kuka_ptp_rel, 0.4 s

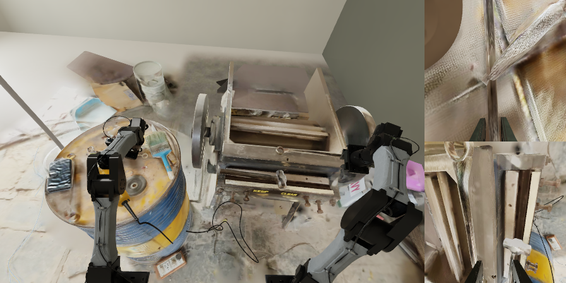R joints -33 110 107 -64 -12 65, 397 -526 188, 42 -4 -90, -90 9 -43, 31. L joints 2 144 121 -52 -30 -83, 535 414 16, 20 51 -83, 98 -7 20, 17. Camera -60 4 838, 64 -1 -77, 2 -100 3

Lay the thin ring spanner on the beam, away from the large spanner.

R: PTP_REL {A1 0.01, A2 -0.30, A3 -0.10, A4 0.06, A5 -0.01, A6 -0.12}
R: GRIP(32.1)
L: PTP_REL {A1 -0.05, A2 -0.71, A3 -1.04, A4 0.53, A5 -0.13, A6 0.25}
L: GRIP(0.0)
